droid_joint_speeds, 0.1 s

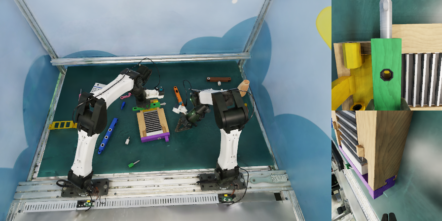R joints 12 116 67 -58 -50 -20, 253 -121 45, -35 71 -62, 23 -57 -79, 0. L joints -31 130 112 -63 13 48, 389 28 78, 1 -26 -97, -99 -16 3, 24. Camera -196 -40 946, 54 -3 -84, -5 -100 0

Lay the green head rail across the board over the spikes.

[0.00, 0.00, 0.00, 0.00, 0.00, 0.00, 1.00, 0.00, -0.02, -0.03, 0.02, 0.01, -0.01, 0.86]
